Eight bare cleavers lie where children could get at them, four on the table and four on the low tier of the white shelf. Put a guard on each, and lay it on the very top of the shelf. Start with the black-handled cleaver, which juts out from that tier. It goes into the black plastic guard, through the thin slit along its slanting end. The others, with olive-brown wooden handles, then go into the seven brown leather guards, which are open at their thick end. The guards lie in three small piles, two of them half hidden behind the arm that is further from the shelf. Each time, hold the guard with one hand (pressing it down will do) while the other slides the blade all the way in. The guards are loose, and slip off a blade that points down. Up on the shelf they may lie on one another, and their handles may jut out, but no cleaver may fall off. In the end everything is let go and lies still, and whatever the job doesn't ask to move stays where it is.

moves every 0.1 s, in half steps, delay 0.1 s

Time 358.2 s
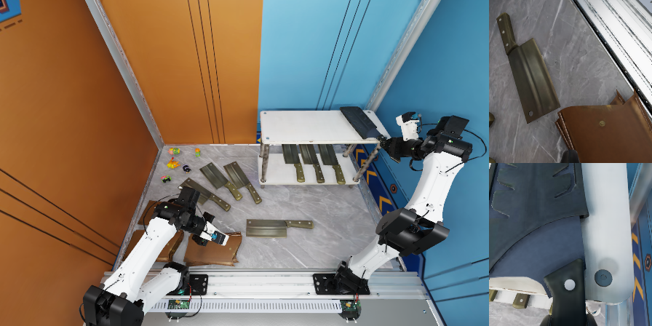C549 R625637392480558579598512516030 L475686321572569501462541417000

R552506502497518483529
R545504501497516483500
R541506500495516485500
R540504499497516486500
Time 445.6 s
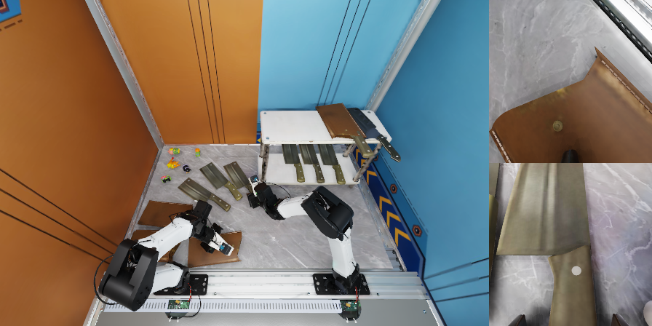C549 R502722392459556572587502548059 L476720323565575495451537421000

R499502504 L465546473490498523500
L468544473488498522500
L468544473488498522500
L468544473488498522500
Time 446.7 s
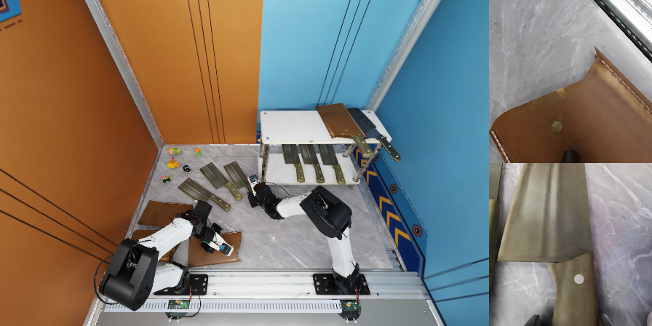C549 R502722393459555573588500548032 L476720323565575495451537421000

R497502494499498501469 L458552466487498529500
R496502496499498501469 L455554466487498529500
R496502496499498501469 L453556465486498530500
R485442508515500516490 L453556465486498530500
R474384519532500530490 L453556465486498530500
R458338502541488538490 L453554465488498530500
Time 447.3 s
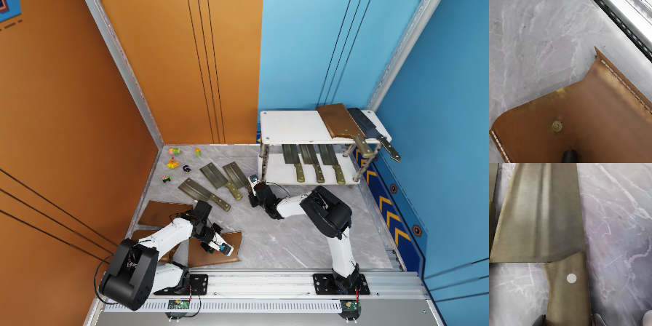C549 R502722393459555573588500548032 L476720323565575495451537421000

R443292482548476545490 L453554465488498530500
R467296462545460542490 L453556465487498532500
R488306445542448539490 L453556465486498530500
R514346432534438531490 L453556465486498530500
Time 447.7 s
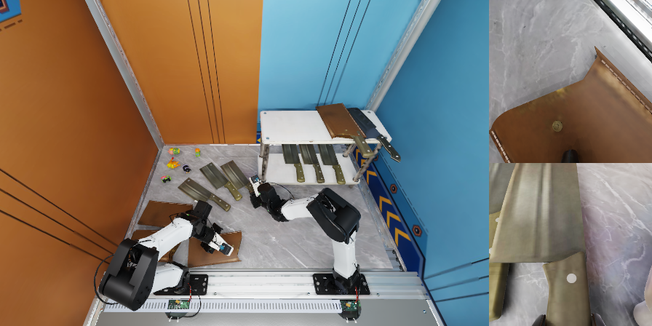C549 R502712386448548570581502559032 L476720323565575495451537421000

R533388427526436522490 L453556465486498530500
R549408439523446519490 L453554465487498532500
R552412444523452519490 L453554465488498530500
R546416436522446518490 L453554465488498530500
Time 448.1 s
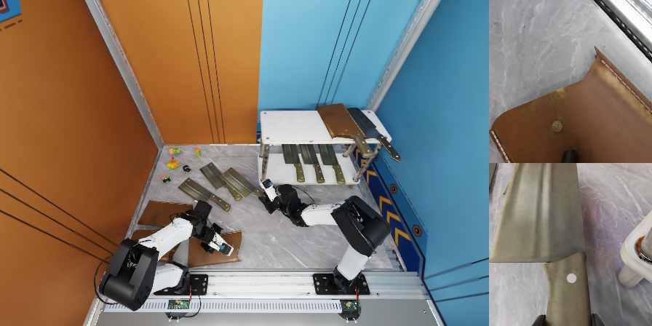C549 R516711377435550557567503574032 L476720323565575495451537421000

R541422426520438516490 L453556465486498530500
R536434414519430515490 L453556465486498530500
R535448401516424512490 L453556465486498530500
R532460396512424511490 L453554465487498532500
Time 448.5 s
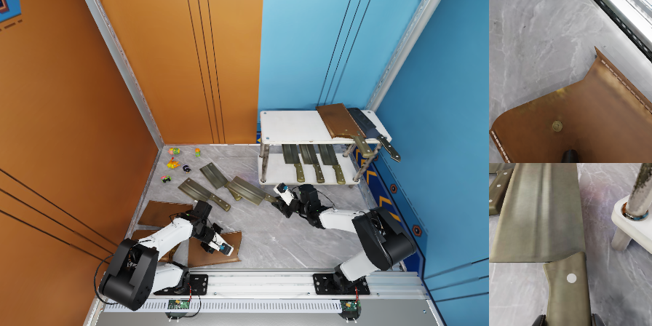C549 R528709369425550542551504586032 L476720323565575495451537421000

R529466393509426511490 L453554465488498530500
R525466397506430514490 L453554465487498532500
R520464402506436517490 L453556465486498530500
R518456413506442520490 L453556465486498530500
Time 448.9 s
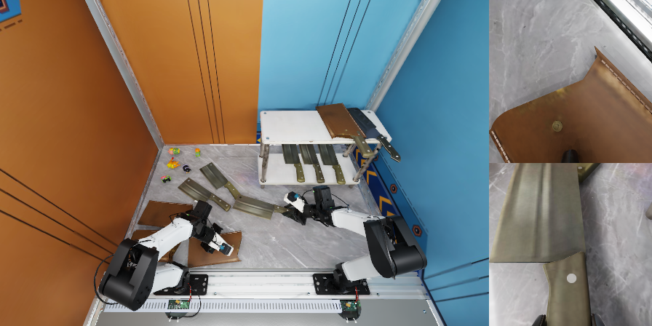C549 R538713357420556521529506596032 L476720323565575495451537421000

R516454422506446520490 L453556465486498530500
R516456424505450521490 L453554465487498532500
R516464422501452520490 L453554465488498530500
R518468419498456520490 L453554465488498530500
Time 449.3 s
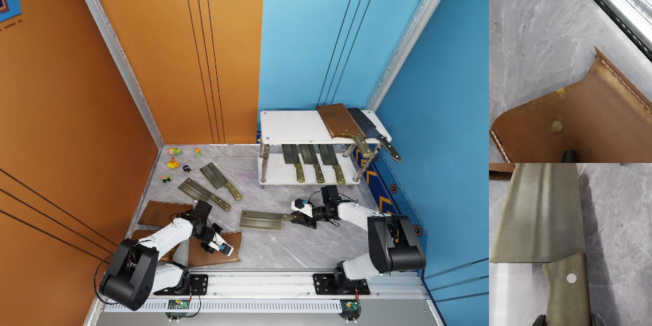C549 R545713350420559505509504599032 L476720323565575495451537421000

R517466417497458521490 L453556465486498530500
R513464427497464521490 L453556465486498530500
R506464438496470519490 L453556465486498530500
R495462452496480519490 L453554465487498532500
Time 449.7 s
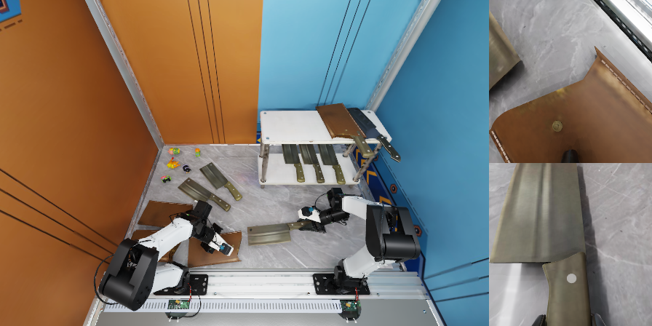C549 R551715342421560491491503600032 L476720323566575495451537421000

R487462464494490519490 L453554465488498530500
R482462470491496519490 L453554465487498532500
R481462477488502519490 L453556465486498530500
R481462479487504520490 L453556465486498530500
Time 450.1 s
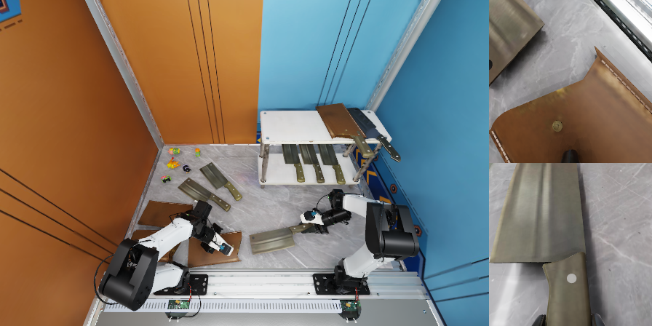C549 R551715340422561487484500599032 L476720323566575495451537421000

R481462479485504519490 L453556465486498530500
R481462479485504519490 L453554465487498532500
R481462479485506519490 L453554465488498530500
R481462479485506519490 L453554465487498532500
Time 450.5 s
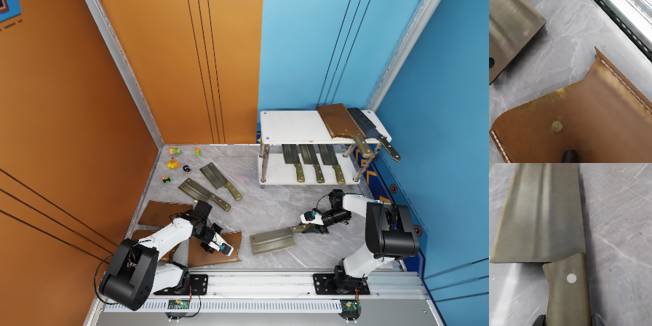C549 R551715340422561487483500599032 L476720323566575495451537421000

R481462479485506519490 L453556465486498530500
R481462479485506519490 L453556465486498530500
R481462479485506519490 L453556465486498530500
R481462479485506519490 L453554465487498532500
R479462481485506519490 L453554465488498530500
R481464485488506519490 L453554465487498532500
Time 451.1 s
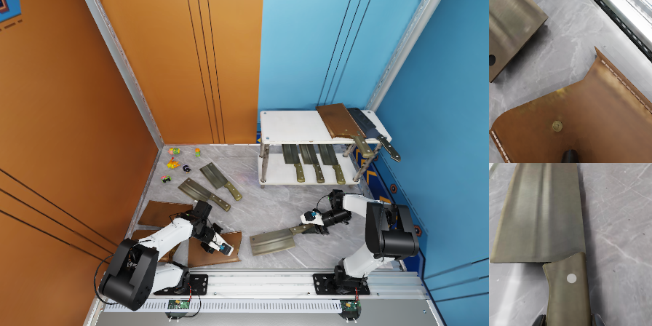C549 R551714338421560485483503599032 L476720323566575495451537421000

R481468491492506517490 L453556465486498530500
R483470495494506516490 L453556465486498530500
R484470496496506516490 L453556465486498530500
R484472496495506514490 L453554465487498532500
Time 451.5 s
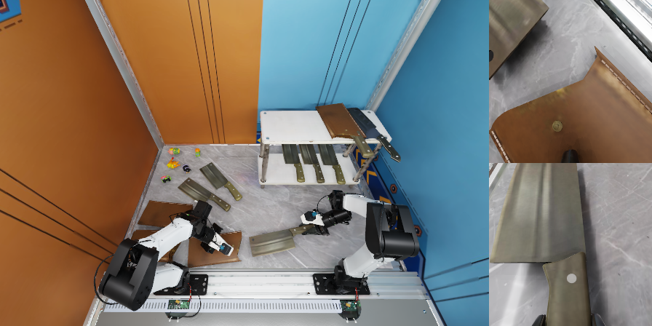C549 R551714338421559484483504599032 L476720323566575495451537421000

R484472496494506516490 L453554465488498530500
R484472496494506516490 L453554465487498532500
R484472496494506516490 L453556465486498530500
R484474496495506514490 L453556465486498530500
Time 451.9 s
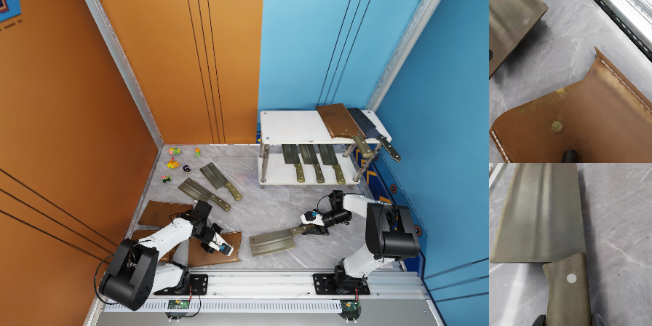C549 R551713338421559484483504599032 L476720323566575495451537421000

R484474496495506514490 L453556465486498530500
R484474496495506514490 L453554465487498532500
R484474496495506514490 L453554465488498530500
R484474496495506514490 L453554465487498532500
R484474496495506514490 L453556465486498530500
R484476496495504514490 L453556465486498530500
R487482496495504512490 L453556465486498530500
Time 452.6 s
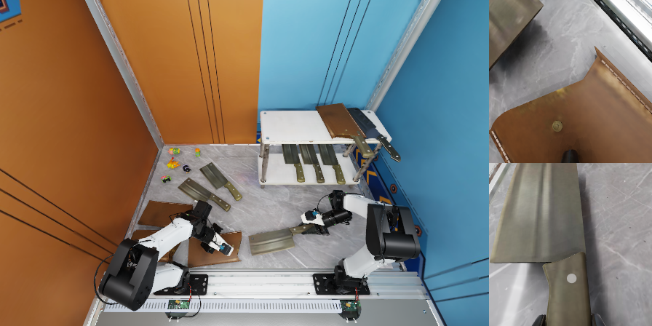C549 R550711338419557485485504599032 L476720323566575495451537421000

R491490497496502507490 L453554465487498532500
R496494499 L453554465487498532500
R496496499 L453554465487498532500
R496496499 L453556465486498530500
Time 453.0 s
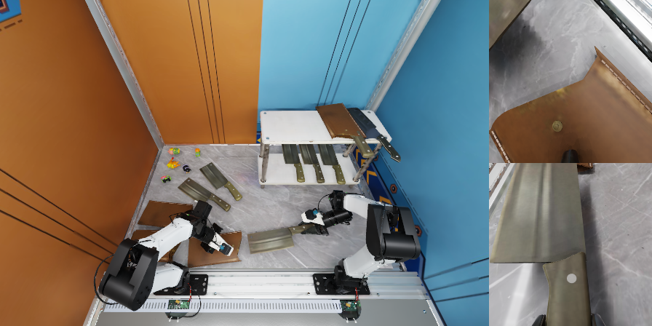C549 R549711337418555485486505599032 L476720323566575495451537421000

R496496499 L453556465486498530500
R496496499 L453556465486498530500
R497496500 L453554465487498532500
R490504496 L453554465488498530500
R484514494500504503490 L453554465487498532500
R480522489501506501490 L453556465486498530500
R477530490503508500490 L453556465486498530500
R477530495506508500490 L453556465486498530500
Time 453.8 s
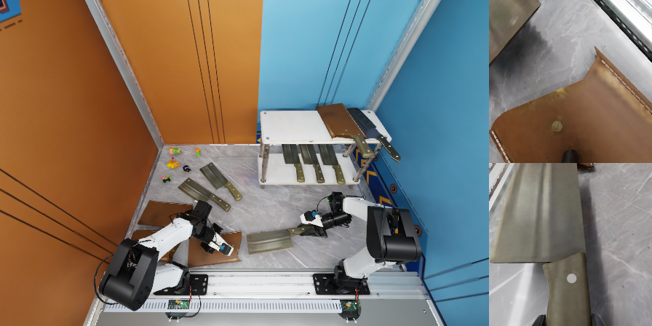C549 R548713335418555486488507599032 L476720323566575495451537421000

R479528502507508498490 L453554465487498532500
R483520509507506501490 L453554465488498530500
R491512513507504501490 L453554465487498532500
R495506514509504503490 L453556465486498530500
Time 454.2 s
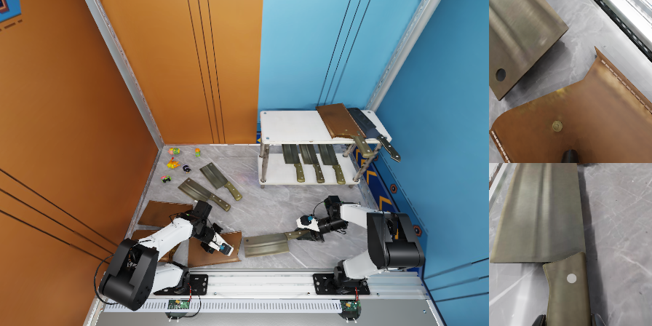C549 R546716334418556489491507599032 L476720323566575495451537421000

R496506510506502503490 L453556465486498530500
R496506507506500503490 L453556465486498530500
R495504506506500503490 L453554465487498532500
R495504506506500503490 L453554465488498530500
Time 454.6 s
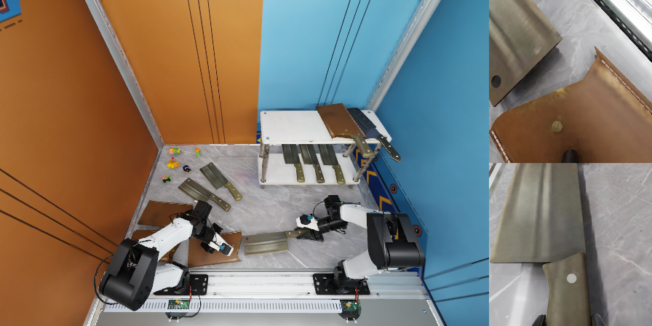C549 R546716334418556490492507599032 L476720323566575495451537421000

R495504506506500503490 L453554465487498532500
R496504504506498503490 L453556465486498530500
R496504504509498503490 L453556465486498530500
R496504504509498503490 L453556465486498530500
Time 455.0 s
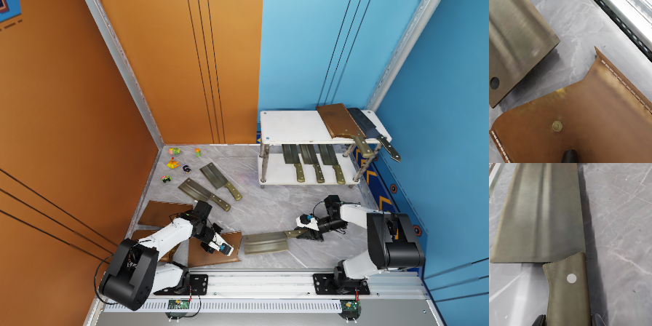C549 R546716335418556490493507599032 L476720323566575495451537421000

R496504504509498503490 L453554465487498532500
R496504504509498503490 L453554465488498530500
R496504504509498503490 L453554465487498532500
R496504504506498503490 L453556465486498530500
R496500504 L453556465486498530500
R497500503 L453556465486498530500
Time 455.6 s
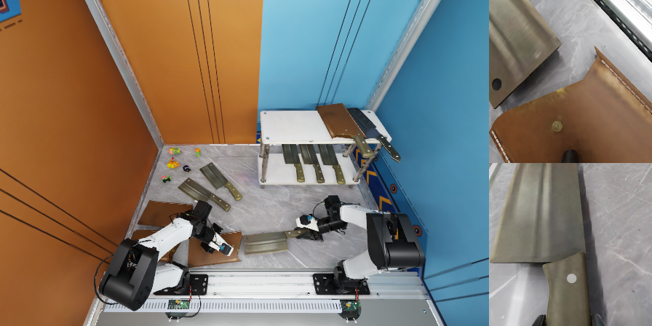C549 R545717335418556491492505600032 L476720323566575495451537421000

L453554465487498532500
L453554465488498530500
R496504504 L453554465487498532500
R496510510500496503490 L453556465486498530500
R496514513499494501490 L453556465486498530500
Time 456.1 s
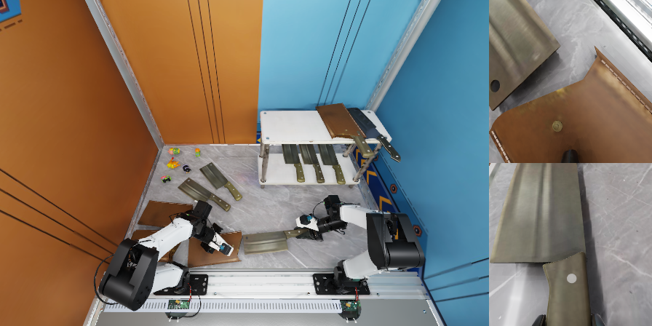C549 R545717336418556491492504600032 L476720323566575495451537421000

R496516516499492501490 L453556465486498530500
R496506519503494500490 L453554465487498532500
R498500517506496500490 L453554465487498532500
R498498511 L453554465487498532500
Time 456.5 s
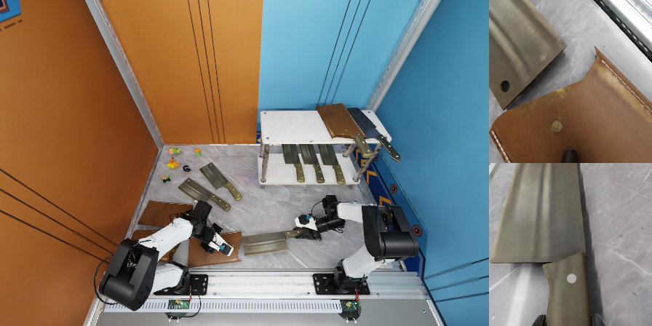C549 R545719336418555488490506599032 L476720323566575495451537421000

R499498510 L453556465486498530500
R499498510 L453556465486498530500
R500498508 L453556465486498530500
R500498508 L453554465487498532500
R499498510 L453554465487498532500
R500498508 L453554465487498532500
R500498508 L453556465486498530500
R500498508 L453556465486498530500
R500498508 L453556465486498530500
R500498508 L453554465488498530500
R500498508 L453554465488498530500
R500500506 L453554465487498532500
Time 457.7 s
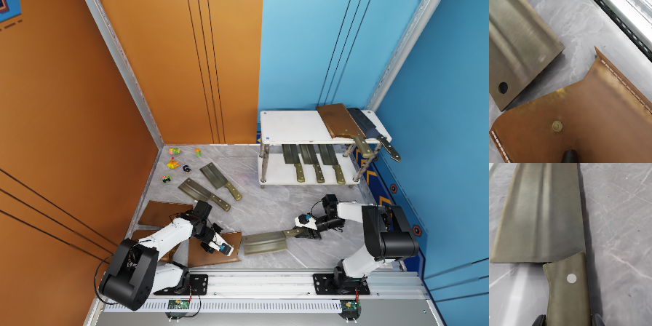C549 R545718337418556489489504599032 L476720323566575495451537421000

L453556465486498530500
R500504497 L453556465486498530500
L453556465486498530500
L453554465487498532500
L453554465487498532500
L453554465487498532500
L453556465486498530500
L453556465486498530500
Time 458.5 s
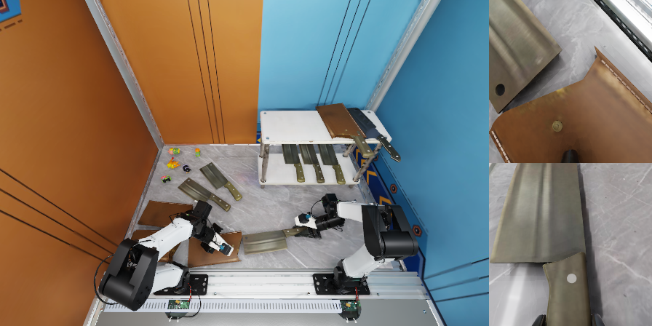C549 R545718338418556488489504599032 L476720323566575495451537421000

L453556465486498530500
L453554465487498532500
R497504494497500500490 L453554465488498530500
R495508487494502500490 L453554465487498532500
R493506490 L453556465486498530500
R493504493497502500490 L453556465486498530500
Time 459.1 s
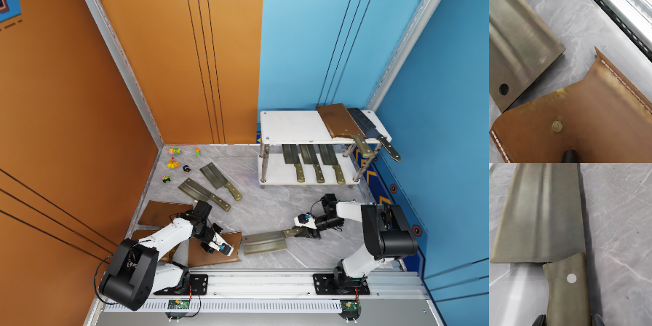C549 R544719337418556487488505599032 L476720323566575495451537421000

R490502496 L453556465486498530500
R490502496 L453554465487498532500
R490502496 L453554465487498532500
R491500497 L453554465487498532500
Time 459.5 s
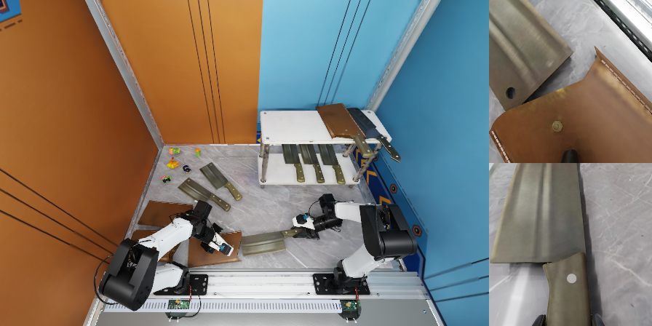C549 R542719337418556486488506599032 L476720323566575495451537421000

R491498497503504500490 L453556465486498530500
R490498499 L453556465486498530500
R490498499 L453556465486498530500
R492498503 L453554465487498532500
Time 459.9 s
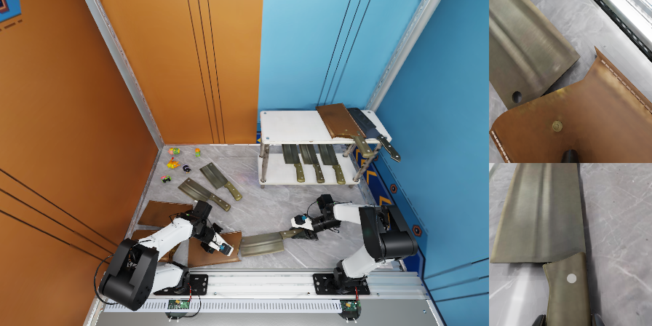C549 R541720336418556487488506599032 L476720323566575495451537421000

R492498503 L453554465487498532500
R492498503 L453554465487498532500
R490498502 L453556465486498530500
R492496503 L453556465486498530500
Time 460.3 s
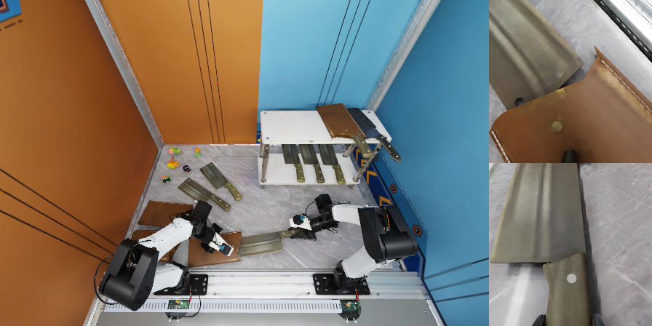C549 R539720336418556486488506599032 L476720323566575495451537421000

R492496503504504501490 L453556465486498530500
R492496503506504503490 L453554465487498532500
R492498503506504503490 L453554465488498530500
R490498505506502503490 L453554465487498532500
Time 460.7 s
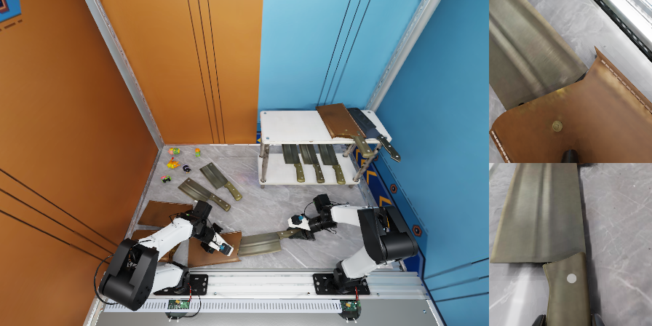C549 R538720336418556487488507599032 L476720323566575495451537421000

R489498506506502503490 L453556465486498530500
R489498506506502503490 L453556465486498530500
R490502505 L453556465486498530500
R492506503503504503490 L453554465487498532500
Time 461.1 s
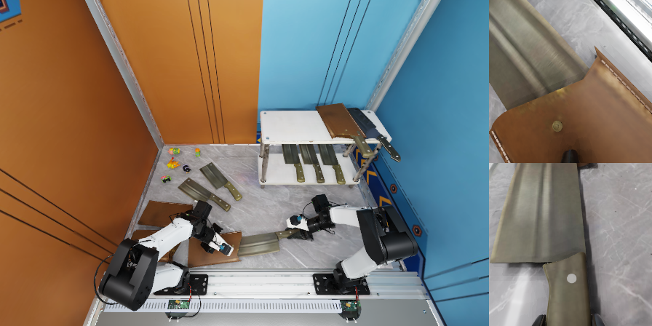C549 R536720336418556487488506599032 L476720323566575495451537421000

R490506505 L453554465488498530500
R490506505 L453554465487498532500
R489504506 L453556465486498530500
R489504506 L453556465486498530500
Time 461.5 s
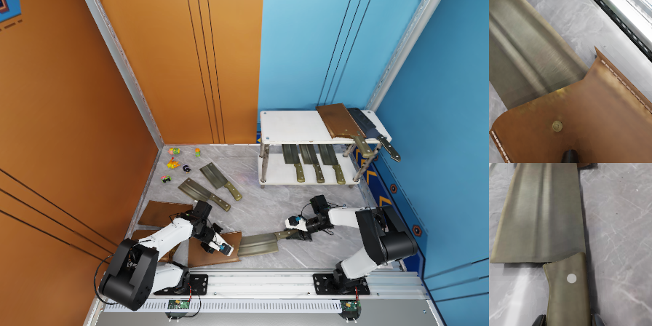C549 R535721336418555487488506599032 L476720323566575495451537421000

R490504505 L453556465486498530500
R490506505 L453554465487498532500
R493506504 L453554465488498530500
R495504506 L453554465487498532500
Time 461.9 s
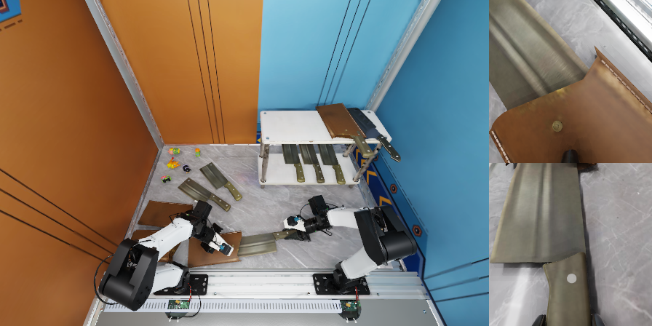C549 R533721335417555487488506599032 L476720323566575495451537421000

R499502507 L453556465486498530500
R499502507 L453556465486498530500
R500502506 L453556465486498530500
R500502506 L453554465487498532500
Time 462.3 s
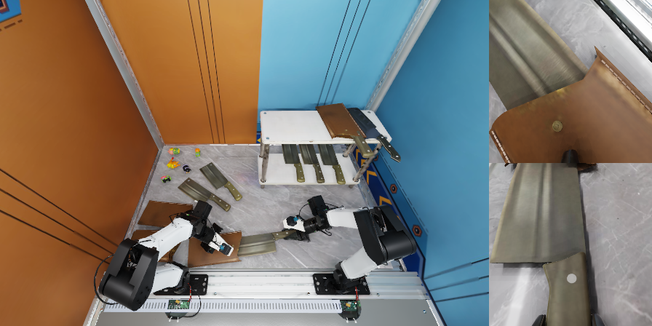C549 R533722336417555487489506599032 L476720323566575495451537421000

R500502506 L453554465487498532500
R500502506 L453554465487498532500
R500502506 L453556465486498530500
R500502506 L453556465486498530500
R502502504 L453556465486498530500
R502500504 L453554465487498532500
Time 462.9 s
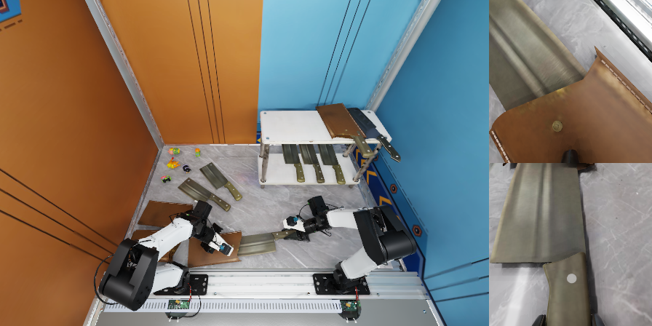C549 R533722336417555488489505599032 L476720323566575495451537421000

L453554465488498530500
L453554465487498532500
R486498512501506499490 L453556465486498530500
R473496524500512497490 L453556465486498530500
R449492526503512497490 L453556465486498530500
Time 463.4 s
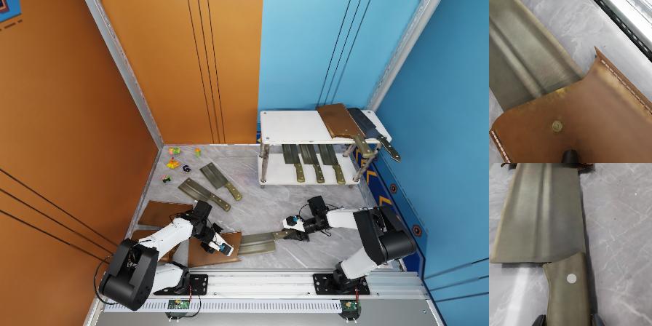C549 R531722336417554488490507599032 L476720323566575495451537421000

R435488529507512496490 L453554465487498532500
R415484527510514498490 L453554465487498532500
R402478523511514500490 L453554465487498532500
R393480521510514504490 L453556465486498530500
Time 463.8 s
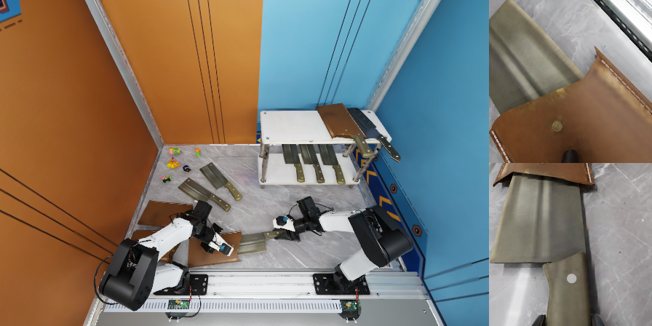C549 R519721335418555488489506599032 L476720323566575495451537421000

R389480522510514507490 L453556465486498530500
R395484525510512510490 L453556465486498530500
R399482526512512511490 L453554465487498532500
R416482529510512510490 L453554465487498532500
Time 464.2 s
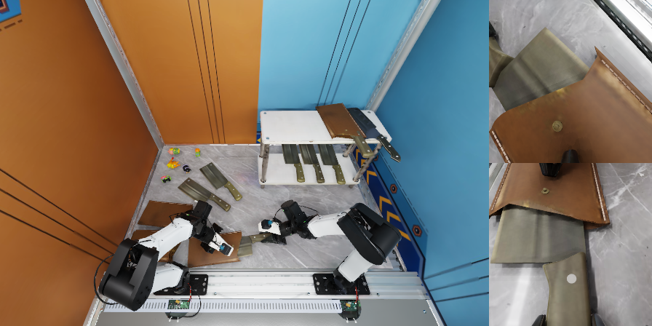C549 R505722332417555487488506599032 L476720323566575495451537421000

R432484529510512510490 L453554465487498532500
R447484530509512508490 L453556465486498530500
R456488530509512505490 L453556465486498530500
R464492527507512501490 L453556465486498530500
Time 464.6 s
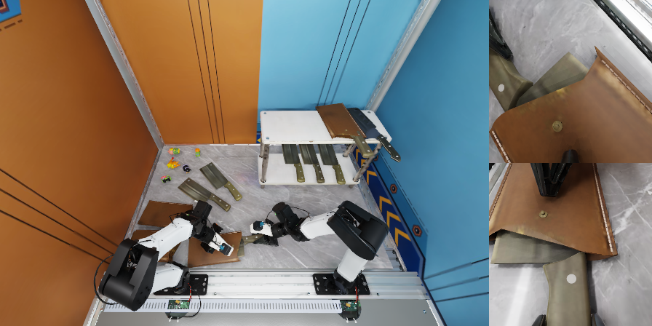C549 R499722331417554487488505599032 L476720323566575495451537421000

R467496524506512497490 L453554465487498532500
R468482525506512497490 L453554465487498532500
R469470531508512497490 L453554465487498532500
R466464534511512500490 L453556465486498530500
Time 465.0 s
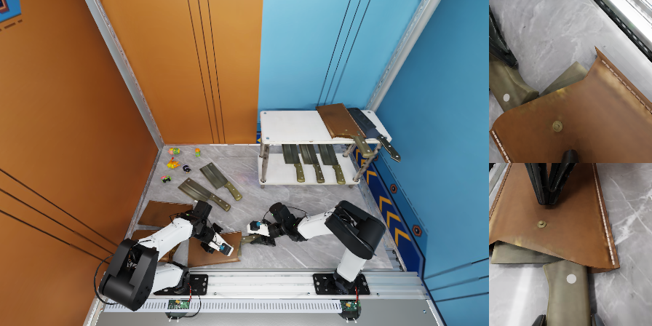C549 R497722331417555487488506599032 L476720323566575495451537421000

R460456534514512502490 L453556465486498530500
R459462533513512504490 L453556465486498530500
R456468533513514507490 L453554465487498532500
R453470530512514508490 L453554465487498532500
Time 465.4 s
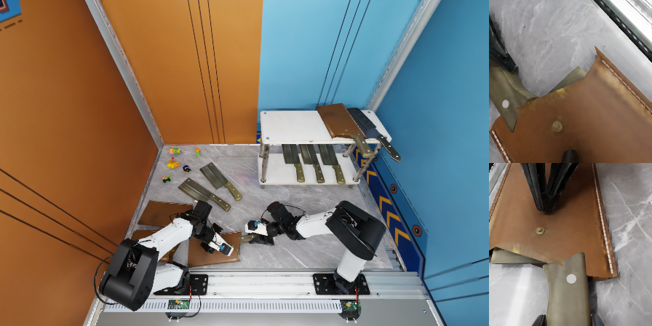C549 R495721331418556487487505599032 L476720323566575495451537421000

R450474530510514510490 L453554465487498532500
R449478529510512510490 L453556465486498530500
R449480529509512511490 L453556465486498530500
R459478530510512510490 L453554465486498530500
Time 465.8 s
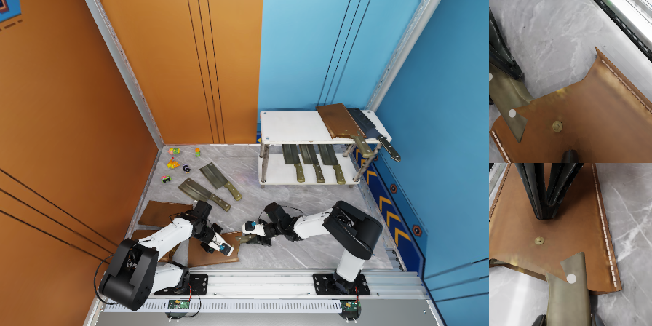C549 R492722330418556487488505599032 L476720323566575495451537421000

R466478531510512510490 L453554465488498530500
R469476531512512508490 L453554465487498532500
R470476532512510508490 L453554465486498530500
R470476532512510508490 L453556465486498530500
